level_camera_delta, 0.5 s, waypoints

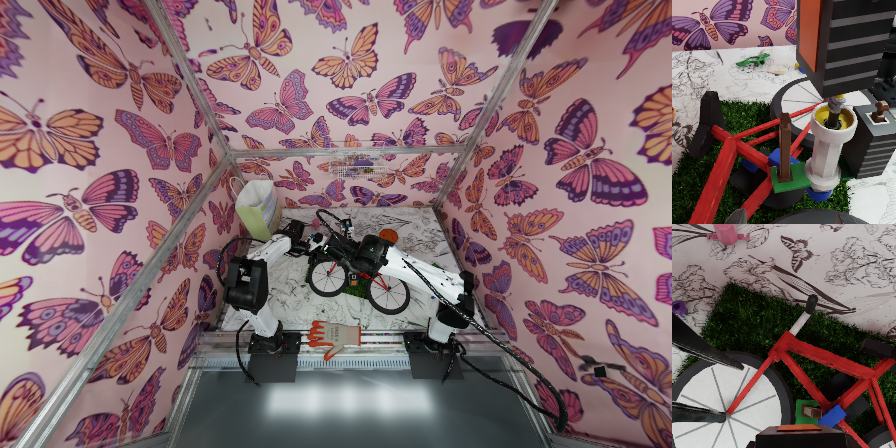R 33 593 370, -8 73 67, 99 -4 15, 36. L -31 684 402, 96 25 -14, -15 0 -99, 41. Camera 883, -1 77 64, 100 2 0

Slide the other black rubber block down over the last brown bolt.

R518516520503513504464 L500500500500500500499
